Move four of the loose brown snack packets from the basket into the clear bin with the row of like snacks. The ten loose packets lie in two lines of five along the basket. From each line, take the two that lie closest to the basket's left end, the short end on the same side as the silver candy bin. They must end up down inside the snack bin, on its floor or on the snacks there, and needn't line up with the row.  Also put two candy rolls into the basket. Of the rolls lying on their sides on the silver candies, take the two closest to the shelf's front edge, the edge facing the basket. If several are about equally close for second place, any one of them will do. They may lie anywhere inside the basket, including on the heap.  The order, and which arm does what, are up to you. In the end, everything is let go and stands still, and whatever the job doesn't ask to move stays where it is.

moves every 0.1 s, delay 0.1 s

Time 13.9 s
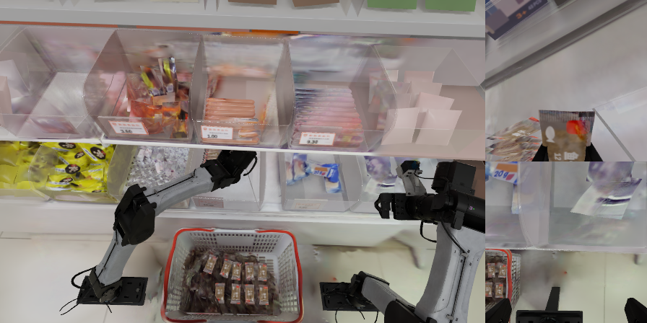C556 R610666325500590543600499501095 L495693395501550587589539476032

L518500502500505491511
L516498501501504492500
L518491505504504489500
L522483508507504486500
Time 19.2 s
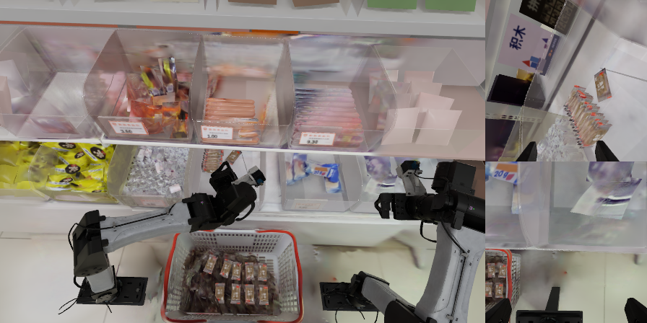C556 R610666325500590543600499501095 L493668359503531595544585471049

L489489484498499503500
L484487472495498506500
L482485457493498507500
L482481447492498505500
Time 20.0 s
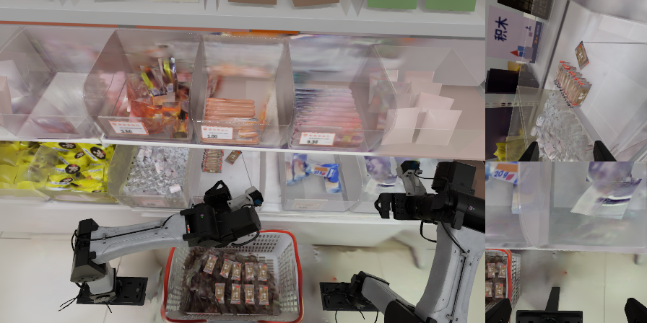C556 R610666325500590543600499501095 L489667339499545589533584458047

L484557439478500512506
L489573444476503512506
L488583455475505513516
L490587461475507513513
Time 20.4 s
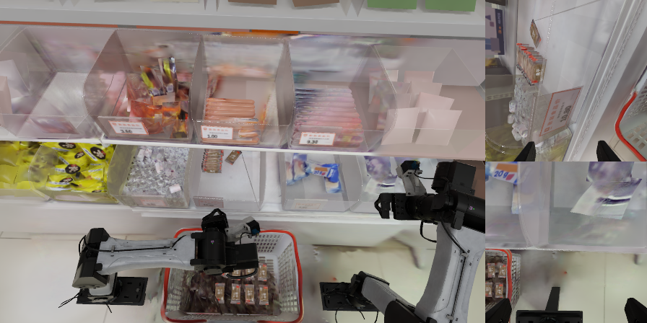C556 R610666325500590543600499501095 L486684321495561579520578441055

L494586468474510511520
L498587471473512510513
L500587473472515509518
L502587475471516508512
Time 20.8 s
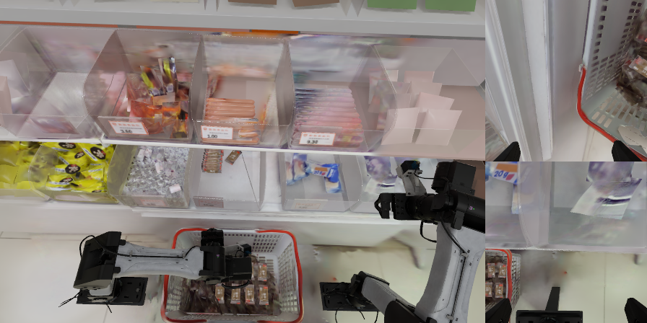C556 R610666325500590543600499501095 L480712313489578562502563422080

L501588478471517507507
L502588480471518506500
L500589483470519506500
L500589485470520505500
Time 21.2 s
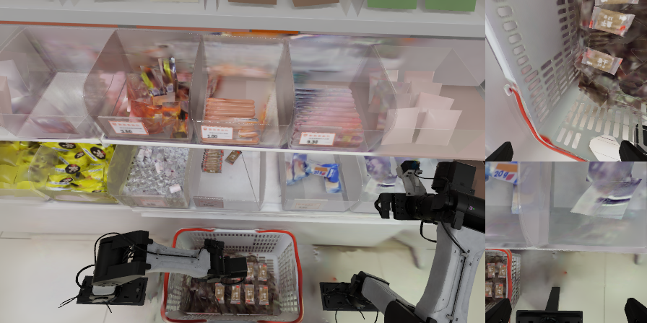C556 R610666325500590543600499501095 L477741308485590540484538409089

L499578493473518504500
L499567499476516503500
L498547503483511503500
L496533506488507503500
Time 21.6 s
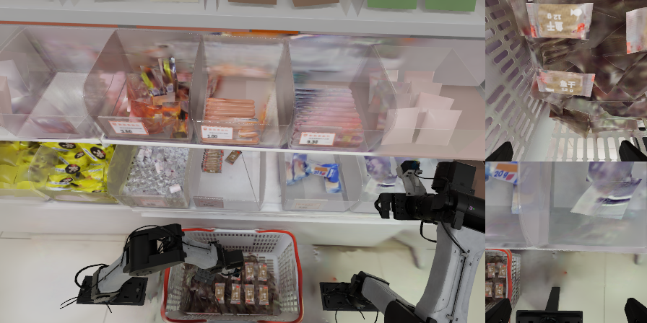C556 R610666325500590543600499501095 L473767309480596519469512406089

L502516502492504501500
L505505499495503499500
L505500497496502499500
L504499496497502500500
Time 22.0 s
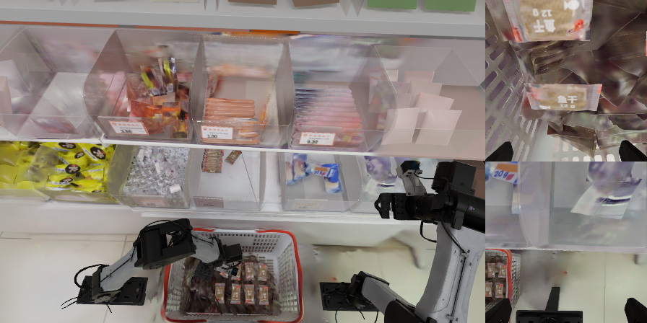C556 R610666325500590543600499501095 L472773311479597514465506406089

L502498496
L502498496
L500499496
L498499496
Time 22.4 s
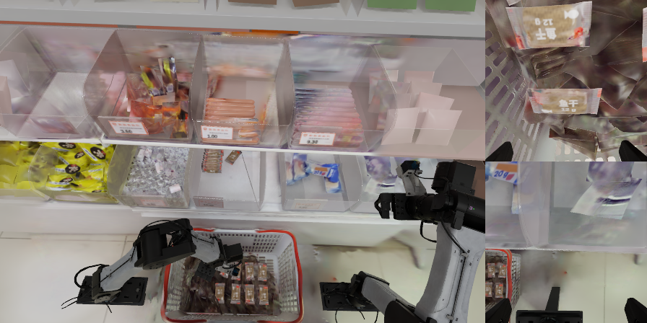C556 R610666325500590543600499501095 L473773311480597513464505407089

L497499497
L497500497
L498500498
hold
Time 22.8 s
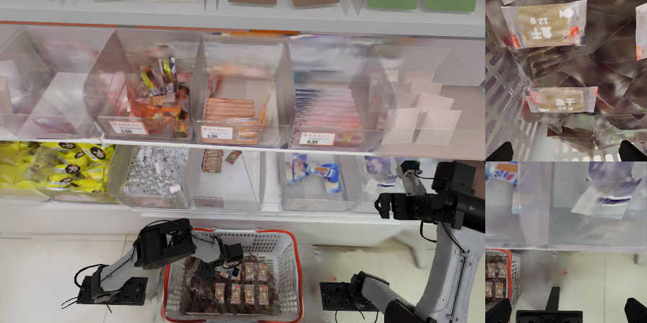C556 R610666325500590543600499501095 L473773310479597512464504407089

hold
hold
L501510501500499501500
L503520502500497502500
L504526502500497503500
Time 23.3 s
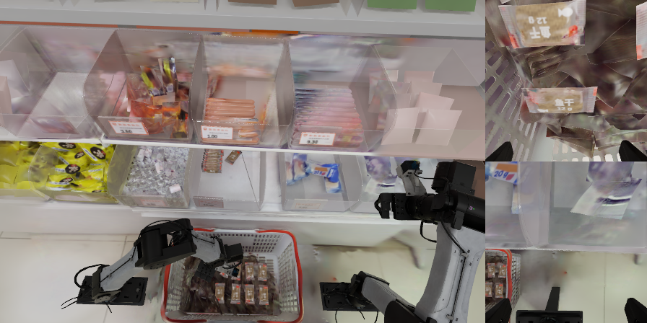C556 R610666325500590543600499501095 L473774310478597511464503407089

L503525502500497503500
L503517502500497502500
L503512502
L502508501
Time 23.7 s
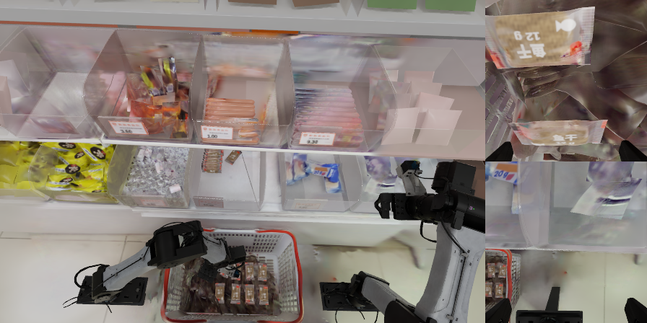C556 R610666325500590543600499501095 L473782311474596510465501406089

L500508500
L500508500500498501500
L502508501
L502508501
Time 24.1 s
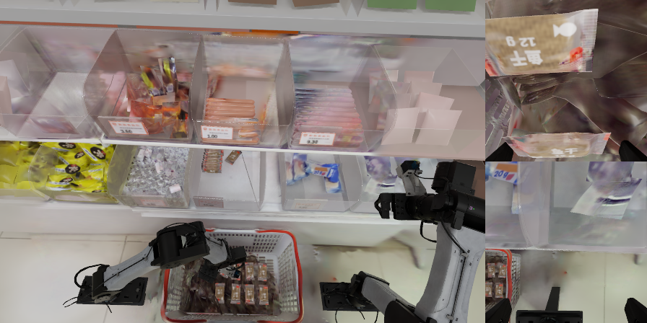C556 R610666325500590543600499501095 L473784311472596510465500406089

L500511500501498500500
L498512500
L497513499500499500500
L497513499500499500465
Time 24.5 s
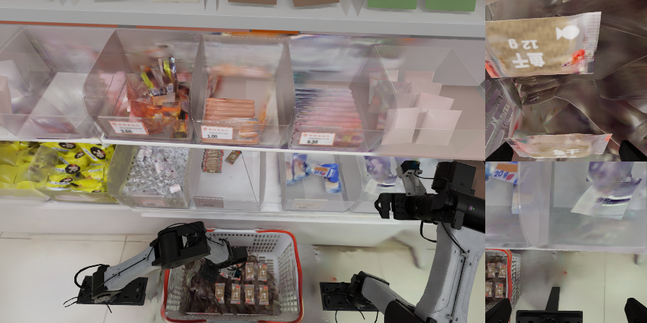C556 R610666325500590543600499501095 L473784311471595510466499406089

L497513499500499500465
L495512495498498500481
L494512493497498501494
L494512493497498501494
